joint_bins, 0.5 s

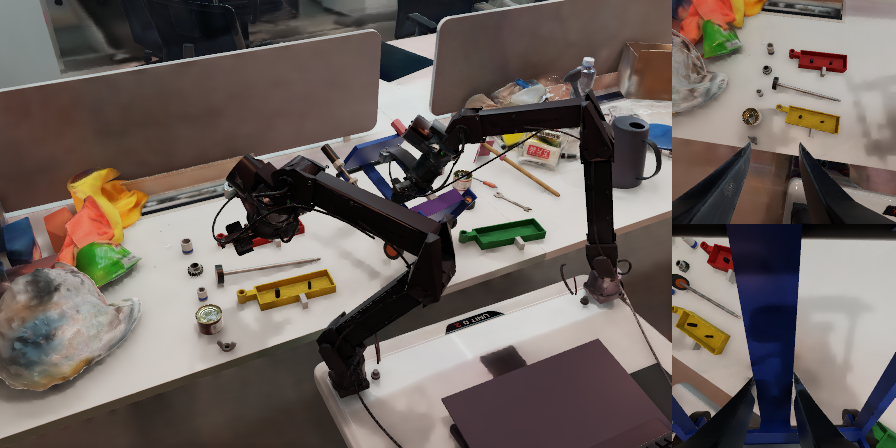R joints 48 104 88 -42 0 24, 322 35 140, 33 38 -86, 42 -88 -23, 36. L joints 38 53 63 -67 16 23, 207 400 228, 56 10 -82, 18 -98 0, 51. Camera -663 619 930, 73 -32 -60, -40 -92 0

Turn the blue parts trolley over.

136 176 185 55 137 173 58 128 128 128 128 128 128 150
